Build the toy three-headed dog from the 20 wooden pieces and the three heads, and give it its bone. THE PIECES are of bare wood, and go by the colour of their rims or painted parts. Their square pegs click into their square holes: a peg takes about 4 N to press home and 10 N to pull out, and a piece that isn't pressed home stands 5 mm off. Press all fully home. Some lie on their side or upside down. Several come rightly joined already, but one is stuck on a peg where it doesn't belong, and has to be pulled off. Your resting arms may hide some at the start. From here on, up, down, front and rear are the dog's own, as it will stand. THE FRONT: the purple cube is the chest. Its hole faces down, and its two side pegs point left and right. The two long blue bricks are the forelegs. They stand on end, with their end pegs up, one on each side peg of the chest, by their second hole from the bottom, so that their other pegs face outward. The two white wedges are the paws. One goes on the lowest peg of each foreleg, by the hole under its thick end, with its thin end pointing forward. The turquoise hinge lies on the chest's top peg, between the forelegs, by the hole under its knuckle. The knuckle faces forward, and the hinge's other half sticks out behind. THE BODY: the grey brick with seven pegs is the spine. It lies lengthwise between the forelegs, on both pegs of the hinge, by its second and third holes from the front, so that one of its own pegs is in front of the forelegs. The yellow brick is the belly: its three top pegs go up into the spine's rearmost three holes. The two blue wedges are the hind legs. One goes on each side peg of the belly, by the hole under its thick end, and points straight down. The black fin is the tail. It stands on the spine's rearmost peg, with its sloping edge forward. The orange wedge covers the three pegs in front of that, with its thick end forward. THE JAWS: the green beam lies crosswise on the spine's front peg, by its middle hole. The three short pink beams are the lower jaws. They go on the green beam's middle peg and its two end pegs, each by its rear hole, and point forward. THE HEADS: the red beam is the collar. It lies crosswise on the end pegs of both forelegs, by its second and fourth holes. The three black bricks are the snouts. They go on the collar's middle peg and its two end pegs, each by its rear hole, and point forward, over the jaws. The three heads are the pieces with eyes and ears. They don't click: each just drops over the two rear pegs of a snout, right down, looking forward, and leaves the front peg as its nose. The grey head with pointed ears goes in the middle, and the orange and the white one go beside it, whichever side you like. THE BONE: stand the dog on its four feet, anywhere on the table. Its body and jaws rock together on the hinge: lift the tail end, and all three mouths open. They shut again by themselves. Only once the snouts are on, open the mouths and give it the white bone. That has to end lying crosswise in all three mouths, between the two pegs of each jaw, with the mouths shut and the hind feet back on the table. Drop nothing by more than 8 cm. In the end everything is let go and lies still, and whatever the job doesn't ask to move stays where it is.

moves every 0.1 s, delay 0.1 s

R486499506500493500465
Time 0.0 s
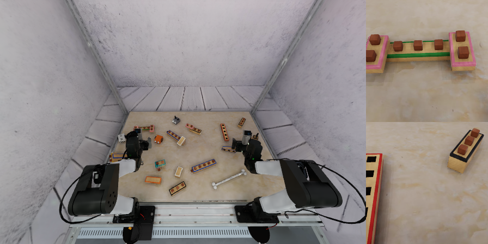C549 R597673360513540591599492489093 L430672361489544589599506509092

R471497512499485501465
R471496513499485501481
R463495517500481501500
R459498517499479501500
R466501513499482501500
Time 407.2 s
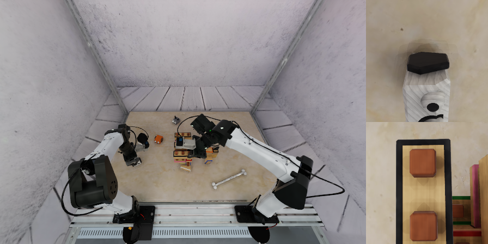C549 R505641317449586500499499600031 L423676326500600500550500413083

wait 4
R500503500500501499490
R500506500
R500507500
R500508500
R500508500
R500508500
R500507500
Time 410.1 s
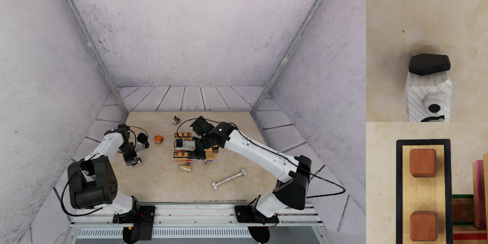C549 R505645317450587501500499600031 L423676326500600500550500413083

R501499502
R501499501
R501500501
hold
R501501501
R500502501
R500504501
R500505501
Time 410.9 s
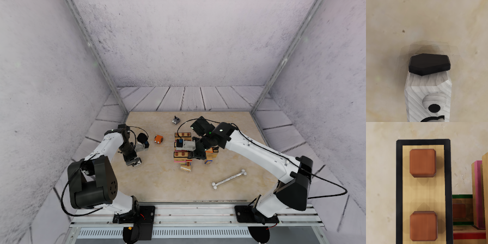C549 R505644317450586501500498600031 L423676326500600500550500413083

R500507501
R500505501
R500503501
R500502501
R500502500
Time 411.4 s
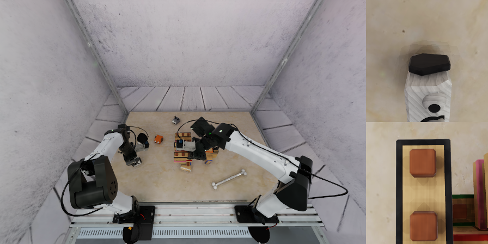C549 R505645317450586501500498600031 L423676326500600500550500413083

R500502501
R500502501
R500502500
R500502500
R500502500
R500502500
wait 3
R502516499498500497490 L499506500499500500475
R505531497496500495490 L499512499499501500475
R505532496496500494490 L499520500499501500487
R506531497496500493490 L499525503
R506531497494500492490 L498527506
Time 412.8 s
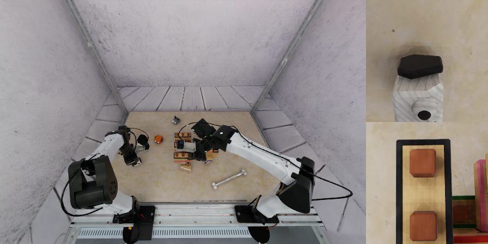C549 R505647317448585502500497600031 L424679325501600499550498413059

R507531497494500492490 L498527508
R505525497495500493490 L498523508
R504520498495500493490 L498517508
R503516498495500494490 L498513508
R502513499496500495490 L498511507
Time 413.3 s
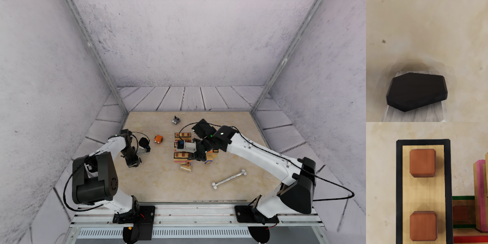C549 R505647317447585503500497600031 L424686325501600499550499413059

R501510499496500495490 L498512505
R501508499497500496490 L499512504
R500505500497500496490 L499511503
R499502500497499497490 L499511503
R499501500497500497490 L499510503
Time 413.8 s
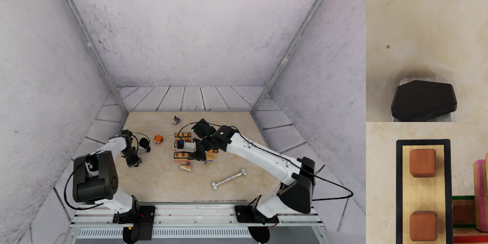C549 R505647317448585503500497600031 L423688326501600500550500413059

R500501499498499498490 L499509503
L499508503
L499507503
L499507502
L499506502
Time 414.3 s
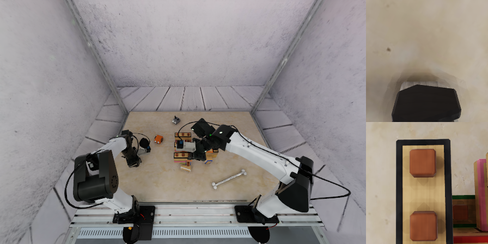C549 R505647317449586502500498600031 L423689326501600500549499413059

L500503502
hold
hold
hold
hold
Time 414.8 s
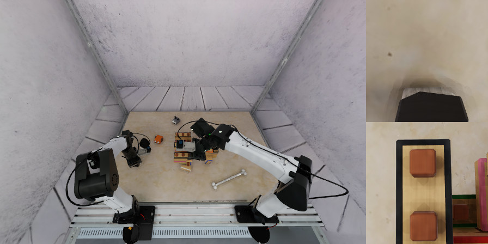C549 R505647317450586501500499600031 L423690326501600499549499413059

hold
R500501500500500500527 L500500499500499501460
R500501500500500500527 L500500499500499500460
R500501499500500500524 L500500499500499500461
L500500500500500500469
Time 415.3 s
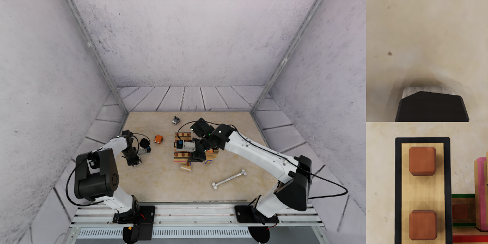C549 R505647318450587502499498600057 L423690326500600499549499413032

L501500500500500500469
L501500500500500500469
R505490499 L502486500
R510480499 L504472500
R515463501501500504500 L514451500499496495490
R517449505503499508500 L524433503499492491490
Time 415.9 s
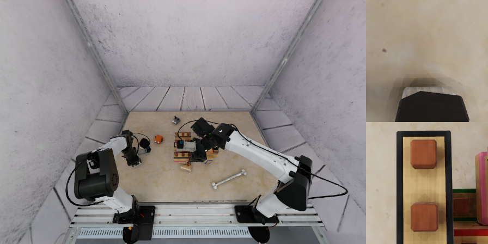C549 R507646318451587501500498600057 L423688326501600497549497413032

R514451505504498513500 L533434502498490488490
R510456503504496515500 L539444495495489485490
R506463502505495516500 L541455487492488484490
R501473500503495513500 L532467487493490486490
R499472502505495515500 L532466491494489486490
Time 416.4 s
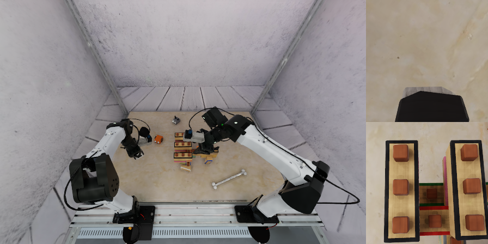C549 R512633322442581505501494600057 L432668329511599497557491418032

R498469504506495517500 L534463493495489485490
R499465507508495519500 L539457496495488484490
R498470505507495516500 L533466496496491486490
R497471504507495516500 L534468495495490486490
R497470505507494517500 L536468494493489485490
